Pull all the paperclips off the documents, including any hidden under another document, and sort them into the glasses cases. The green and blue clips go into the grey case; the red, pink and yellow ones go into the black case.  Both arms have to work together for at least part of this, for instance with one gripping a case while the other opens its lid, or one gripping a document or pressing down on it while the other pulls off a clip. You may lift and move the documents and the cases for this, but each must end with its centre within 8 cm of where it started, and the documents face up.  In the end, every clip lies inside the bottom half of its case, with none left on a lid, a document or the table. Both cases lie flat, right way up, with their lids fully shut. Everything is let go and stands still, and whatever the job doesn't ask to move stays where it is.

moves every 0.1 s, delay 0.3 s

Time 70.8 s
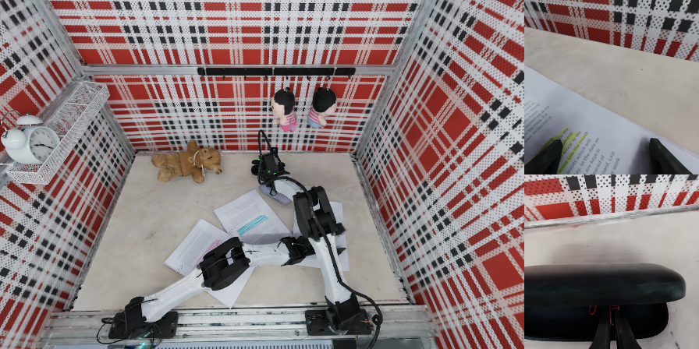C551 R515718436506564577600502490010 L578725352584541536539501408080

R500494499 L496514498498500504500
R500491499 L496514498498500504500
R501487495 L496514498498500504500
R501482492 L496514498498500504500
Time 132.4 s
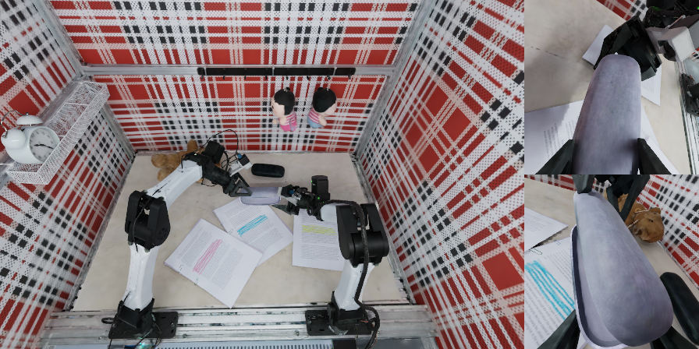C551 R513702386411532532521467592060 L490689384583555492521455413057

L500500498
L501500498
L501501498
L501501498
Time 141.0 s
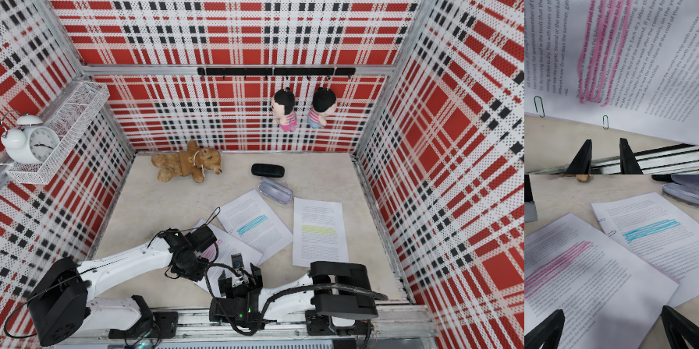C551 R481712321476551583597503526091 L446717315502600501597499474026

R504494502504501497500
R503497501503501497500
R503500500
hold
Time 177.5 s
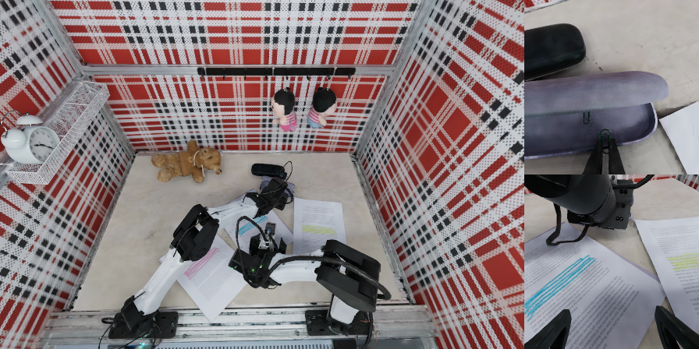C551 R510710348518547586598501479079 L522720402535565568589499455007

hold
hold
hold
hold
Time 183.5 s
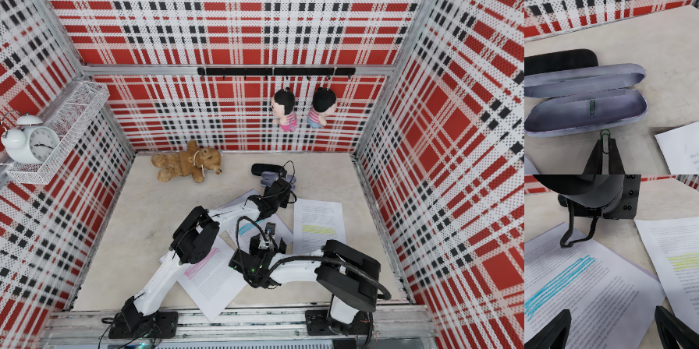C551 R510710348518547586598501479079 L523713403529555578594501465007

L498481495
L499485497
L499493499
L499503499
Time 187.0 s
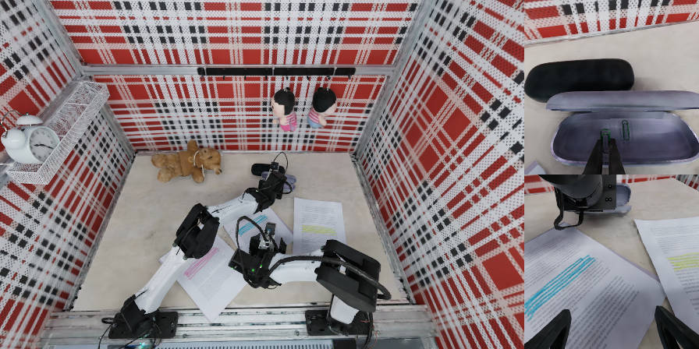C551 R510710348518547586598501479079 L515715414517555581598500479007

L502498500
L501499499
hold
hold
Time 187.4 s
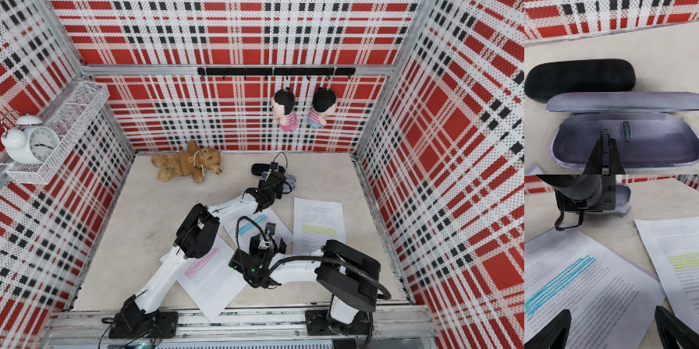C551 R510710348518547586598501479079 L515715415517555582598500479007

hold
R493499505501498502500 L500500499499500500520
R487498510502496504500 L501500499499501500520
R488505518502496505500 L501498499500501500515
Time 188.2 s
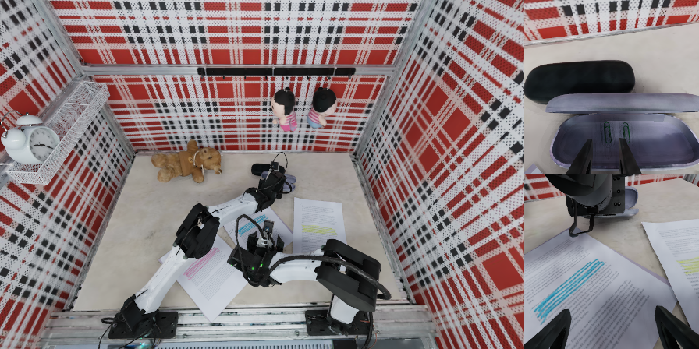C551 R507709351515546588598505481079 L515715415517555582598500479025

R506527521500499499500 L498483496
R501522514 L497476493499500501500
R500520509 L495469491
R500519505500498500500 L495458488498500502500
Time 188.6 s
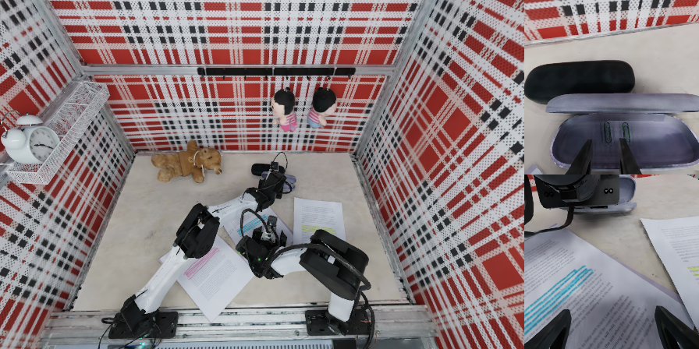C551 R512718360518547587598502478079 L515715415517555582598500479025

R502520502 L494447488
R502517500498499499500 L494443487498503503500
R502515498 L495444485497505504500
R502512498 L487456474491511511500
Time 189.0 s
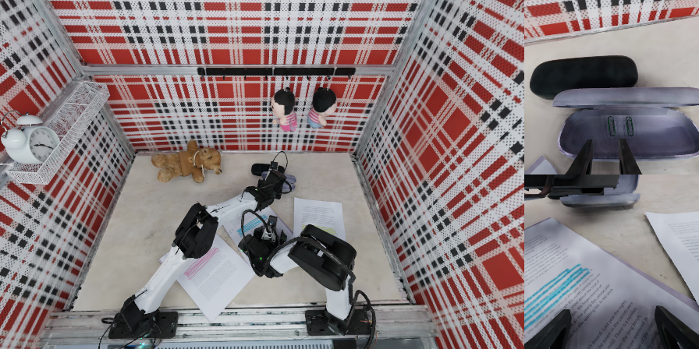C551 R512724363518546587598502479079 L513713413516558580598502479025

R502512498 L476471464485516517500
R502512498497498499500 L457490450477521524500
R502512497497498499500 L443505440472524528500
R502512497497498499500 L430520436467526529500
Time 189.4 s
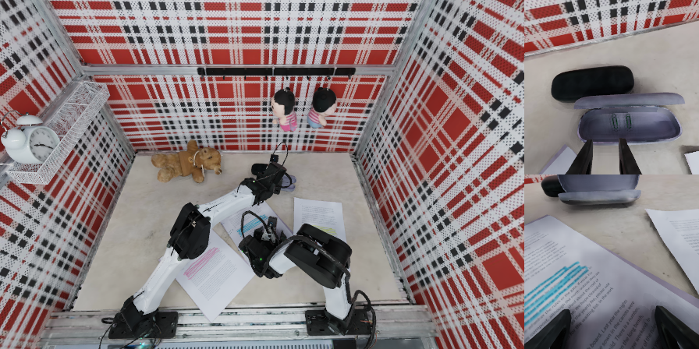C551 R512725363519545587598502478079 L511702410516562577597506475025

R502511497497498499500 L426526436464527527500
R502511496496499499500 L427529436463527522500
R502511496496499499500 L430529435463527519500
R502510496496499499500 L435527438465524514500
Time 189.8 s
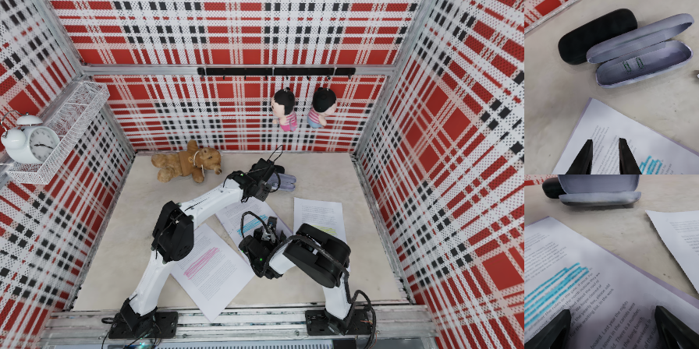C551 R512725363519544588598502478079 L497703395513583555586518452025

R502510496496499499500 L439524444467520510500
R502511496495499499500 L453516455474514506500
R502510496495499499500 L464510464480510504500
R502510496496499499500 L480500473487507501500
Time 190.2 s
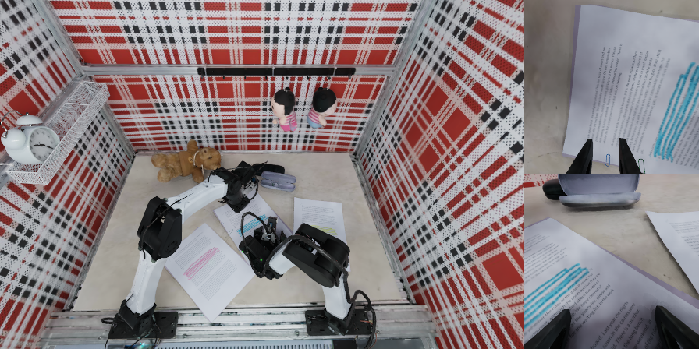C551 R512725363519544588598502478079 L475714381504598521570513430025

R502510496496499499500 L490494478492505500500
R502510496496499499500 L494491482494503500500
R502510496496499499500 L495490485495502500500
R502510496495499499500 L495489486496501500500
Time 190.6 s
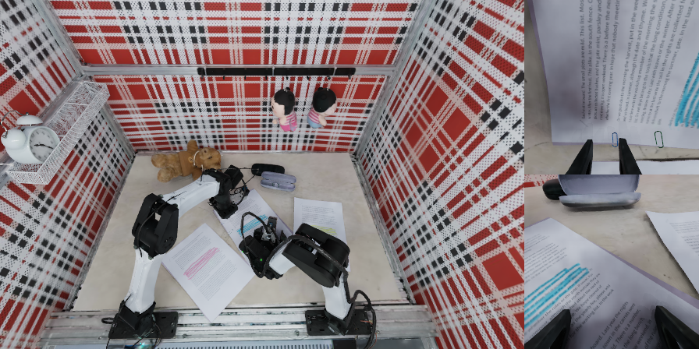C551 R512725363519544588598502478079 L466720374501600505564503423025

R502510496495499499500 L495489486496501499500
R502510496496499499500 L496490488497500499500
R502509496496499500500 L497494492
R502509496496499500500 L498499496
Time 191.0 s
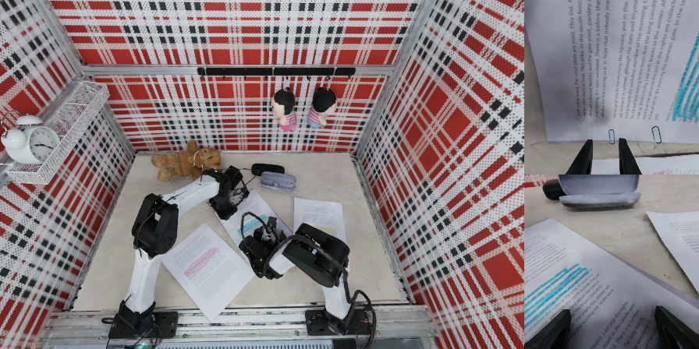C551 R512725364519543588598502478079 L465720373501600503563502422025

R502510496496499499500 L498503498
R502510496496499499500 L498504499
R502510496495499499500 L499503500
R502510496495499499500 L500502501
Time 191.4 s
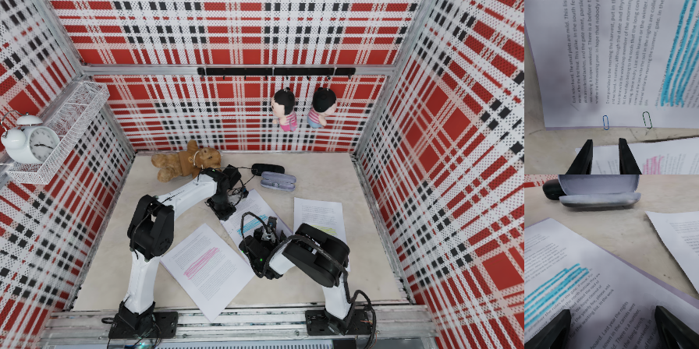C551 R512725364519543588598502478079 L465717370502600501562499422025

R502510496496499499500 L500501502
R501510496496499500500 L501501502
R502509496496499500500 L500501502
R502510496496499499500 L501501501
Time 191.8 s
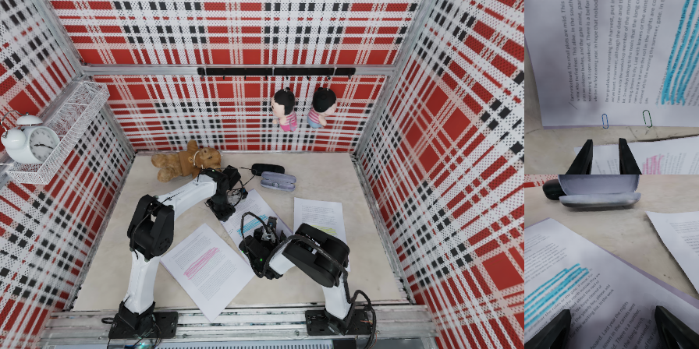C551 R512725364519543588598502478079 L464717370502600500562499422025

R502510496495499499500 L501501501
R502510496495499499500
R502510496496499499500 L501501501
R502510496496499500500
R502510496496499500500
R502510496496499499500
R501511496495499499500 L500503503501498500500
R500513496495499499500 L501505504502496499500
R499514496496499499500 L498508501501494500500
R497514496496499500500 L494512497500492500500
R497514496495498500500 L492512496500493501500
R497514495494497500500 L492510497500494500500
R497514495494497500500 L496507501502495499500
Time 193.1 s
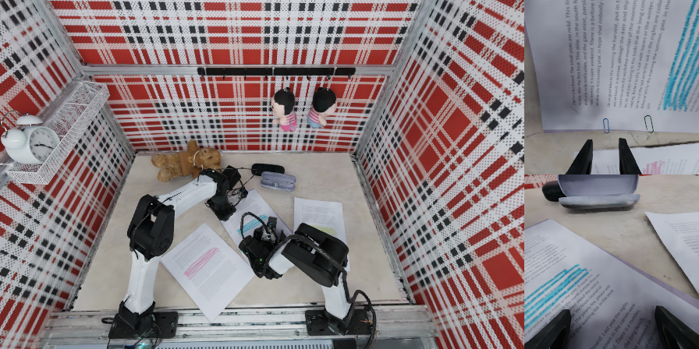C551 R512725364520542588597502477079 L465719371503600502565500424025

R497514495494497500500 L498507502502497499500
R497514495494497500500 L499508502502498499500
R497514494494497500500 L500509502
R497514494494497500500 L499510500501498500500
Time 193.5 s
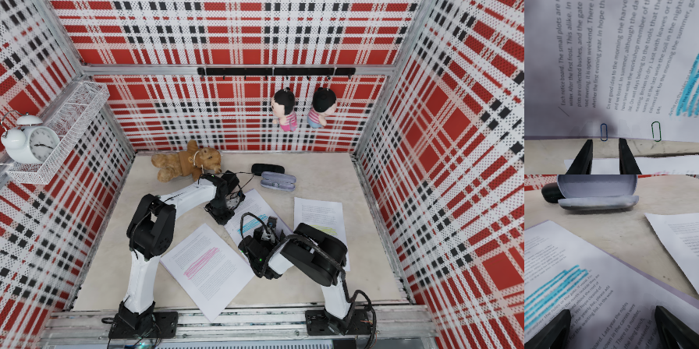C551 R513725364520542589597502477079 L462724369502600500568499427025

R497514494494497500500 L498511499500499501500
R497514494494497500500 L498510499
R497514494494497500500 L498509499
R497514494494497500500 L498508498
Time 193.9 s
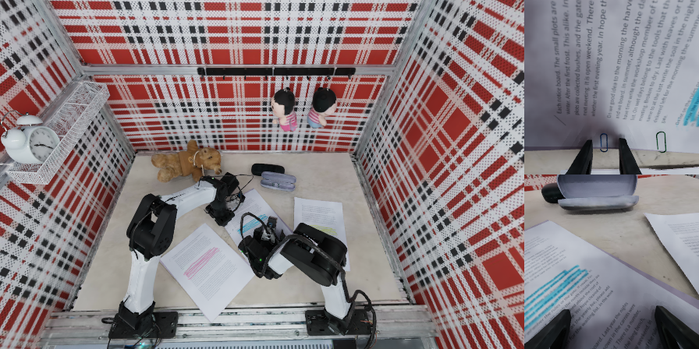C551 R513725364520542589597502477079 L463726369502600501569499427025

R497514494494497500500 L498508497
R497514494494497500500 L497508497
R497514494493497500500 L497508497
R497514494493497500500 L497508497
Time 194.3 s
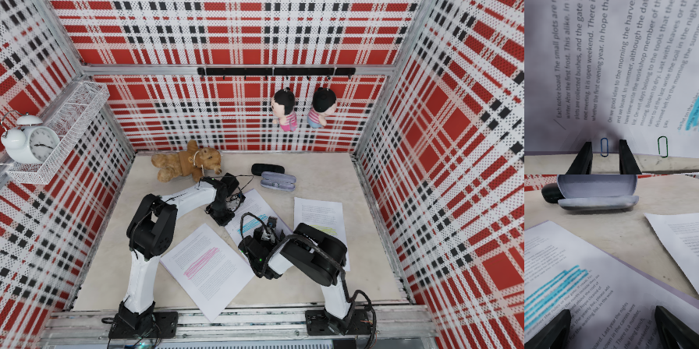C551 R513725364520541589597502477079 L463727370503600502569500427025

R497514494493497500500 L497507497
R497514494493497500500 L497506497
R497514494494497500500 L498506497
R497514494494497500500 L498506497
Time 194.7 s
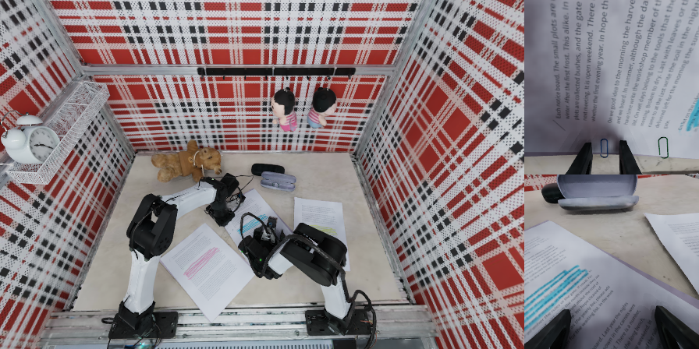C551 R513725364520541589597502477079 L463727370503600502569500428025

R497514494493497500500 L498506497
R497514494493497500500 L498506497
R497514494493497500500 L498506497
R497514494493497500500 L498506497
R497514494493497500500 L498506497
R497514494493497500500 L498506497
R497514494493497500500 L498506497
R497514494493497500500 L498506497498500501495
R497514494493497500500 L498505497498500501495
R497514494493497500500 L498505497498500501495
R497514494493497500500 L498505497498500501495
R497514494493497500500 L498504498498500501495
R497514494493497500500 L498504497498500501495
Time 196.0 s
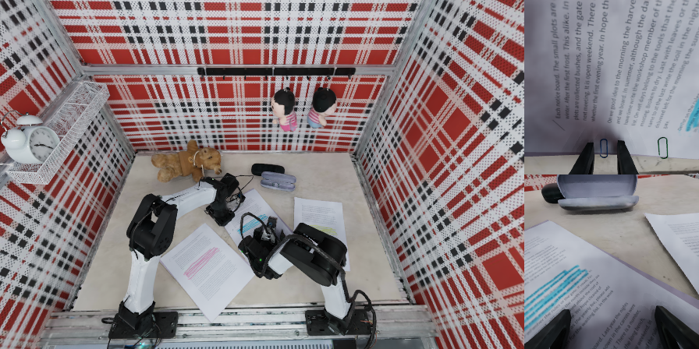C551 R513725364520541589597502477079 L463727369503600502569499428021

R497514494493497500500 L498502497498500501495
R497514494493497500500 L497499496498500502495
R497514494493497500500 L496495496498500502495
R497514494493497500500 L495491495498500502495
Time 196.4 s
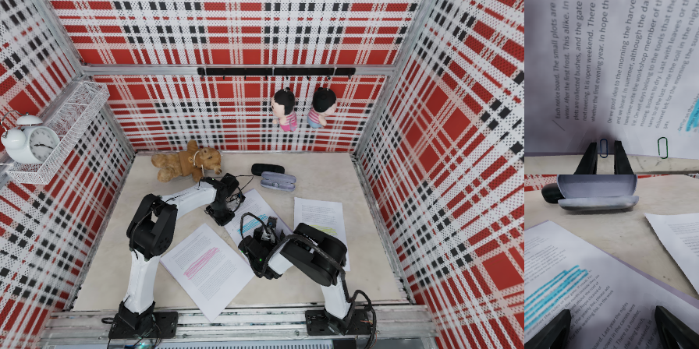C551 R513725364520541589597502477079 L463727369503600502569499428015

R497514494493497500500 L493489495498500504495
R497514494493497500500 L491488494497500505495
R497514494493497500500 L489489493496500505495
R497514494493497500500 L488490494496500505495
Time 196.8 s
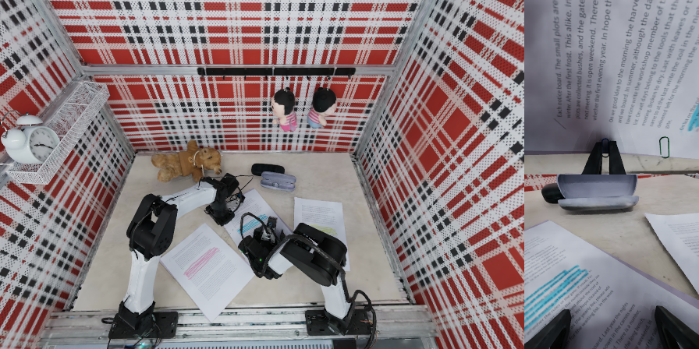C551 R513725364520541589597502477079 L462727369502600502569500428007

R497514494493497500500 L485491494496500505509
R497514494494497500500 L482492494496500506500
R497514494494497500500 L481492494497500505500
R497514494493497500500 L481493493498500504500
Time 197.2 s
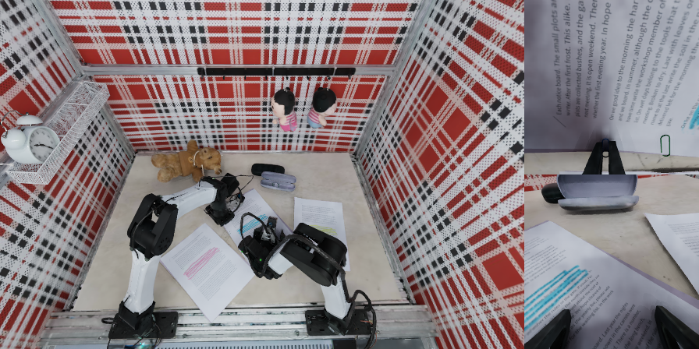C551 R513725364520541589597502477079 L462727369500600500570500428006

R497514494493497500500 L483491493
R497514494493497500500 L483489493
R497514494493497500500 L485487494
R497514494494497500500 L488486496
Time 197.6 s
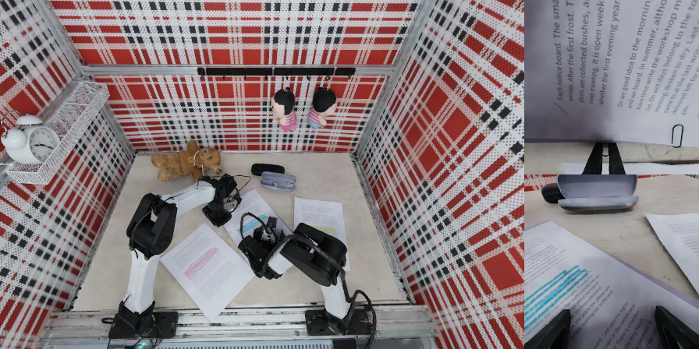C551 R513725364520541589597502477079 L458727367497600497571500429007

R497514494494497500500 L490486497
R497514494494497500500 L491486497
R497514494493497500500 L491486497
R497514494493497500500 L491486497
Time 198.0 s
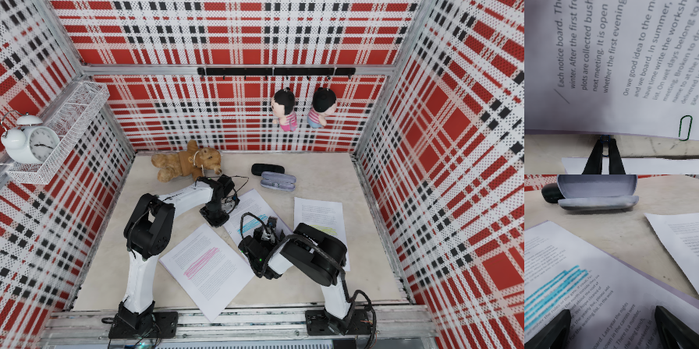C551 R513725364520541589597502477079 L456727366497600496571500429007

R497514494494497500500 L493486498
R497514494494497500500 L499487501
R497514494493497500500 L503488504503501498500
R497514494493497500500 L505491505503501497500
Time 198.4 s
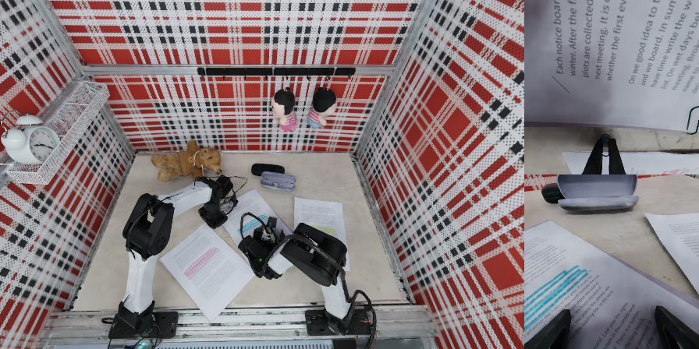C551 R513725364520541589597502477079 L454727365494600494571500429007

R497514494493497500500 L505495504503500498500
R497514494493497500500 L505498504
R497514494493497500500 L504499504
R497514494493497500500 L504500504
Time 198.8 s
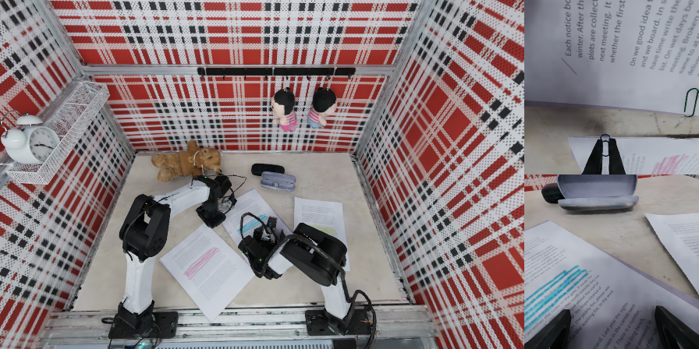C551 R513725364520541589597502477079 L453724364494600495570501428007

R497514494493497500500 L504500503
R497514494493497500500 L503500503
R497514494494497500500 L502500502
R497514494494497500500
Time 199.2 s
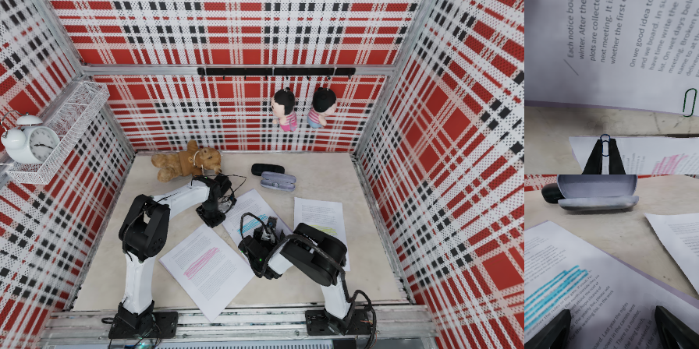C551 R513725364520541589597502477079 L453724365494600496570501428007

R497514494493497500500
R497514494493497500500
R497514494493497500500
R497514494493497500500 L499494500500498501500
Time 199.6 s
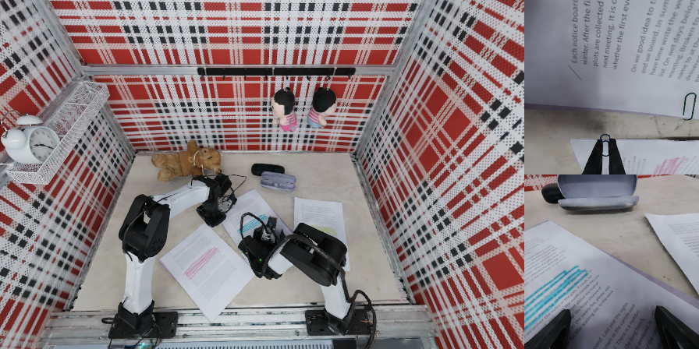C551 R513725364520541589597502477079 L453724365495600497570501429007

R497514494493497500500 L497488500500497502500
R497514494494497500500 L508476513508493500500
R497514494494497500500 L519466526516490499500
R497514494493497500500 L539459541526488495500
R497514494493497500500 L554457549532486493500
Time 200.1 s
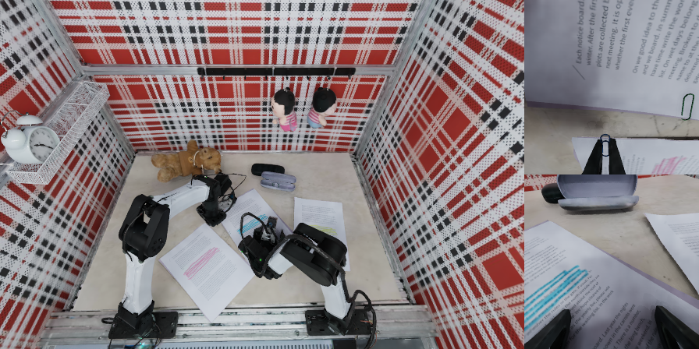C551 R512725364520541589597502477079 L454723366495600498572502430007

R497514494493497500500 L564460555536484489500
R497514494494497500500 L568462559537482486500
R497514494493497500500 L568468562536480482500
R497514494493497500500 L569474564535479479500
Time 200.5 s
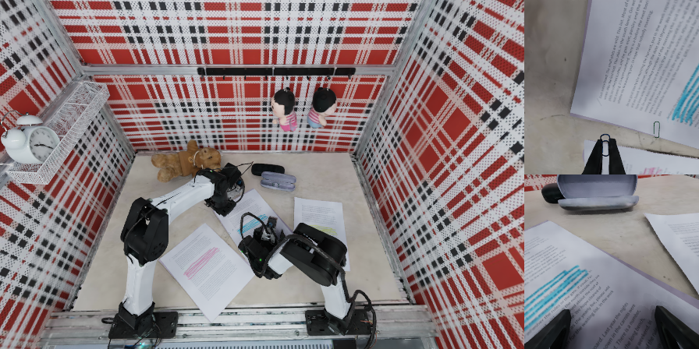C551 R512725364520541589597502477079 L466710377499598522578514439007

R497514494494497500500 L568483561532479477500
R497514494493497500500 L567485559531480475500
R497514494493497500500 L563490554527483476500
R497514494494497500500 L558494549524486477500
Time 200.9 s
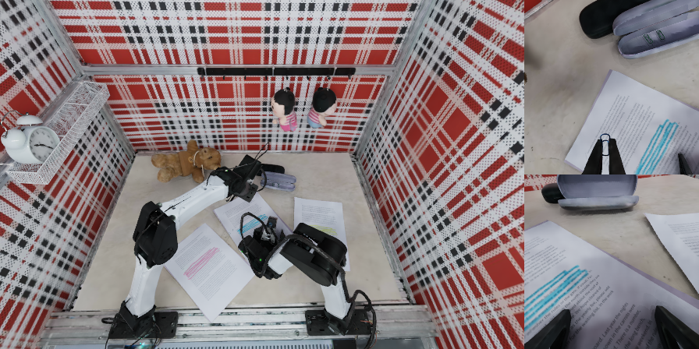C551 R512725364520541589597502477079 L489696393511582556589517458007

R497514494494497500500 L543503539518489482500
R497514494493497500500 L530511530513492487500
R497514494493497500500 L516520521509494493500
R497514494493497500500 L509524518506496496500
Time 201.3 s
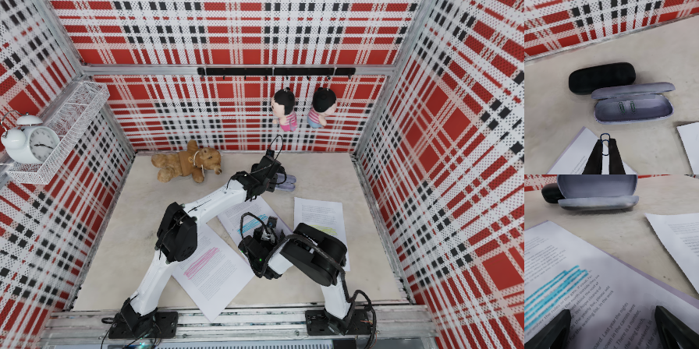C551 R512725364520541589597502477079 L508693407518563576596504473007

R497514494493497500500 L506531514504497498500
R497514494493497500500 L504540512503498499500
R497514494493497500500 L502549511
R497514494494497500500 L501554510500498502500
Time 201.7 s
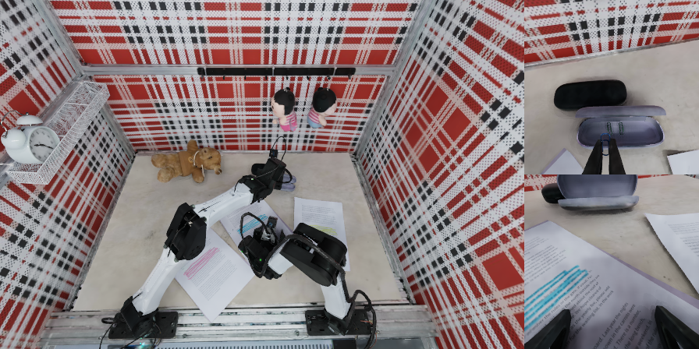C551 R512725364520541589597502477079 L513694412520555581597498477007

R497514494493497500500 L501552509500498503500
R497514494493497500500 L500547508500498503500
R497514494493497500500 L499538507
R497514494493497500500 L498533506
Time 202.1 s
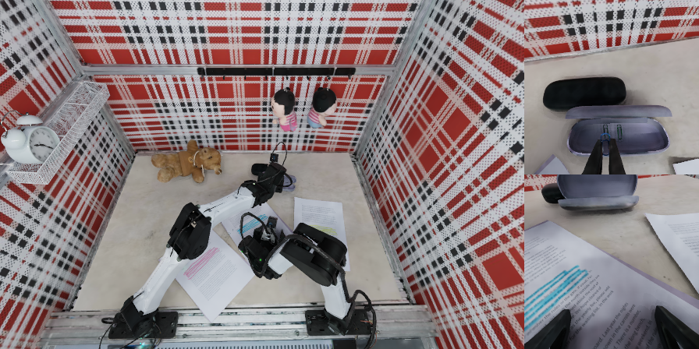C551 R512725364520541589597502477079 L515702413520554581597498477007

R497514494493497500500 L497529505
R497514494493497500500 L496527505500498503500
R497514494493497500500 L496526505500498503500
R497514494493497500500 L496526504500498503500
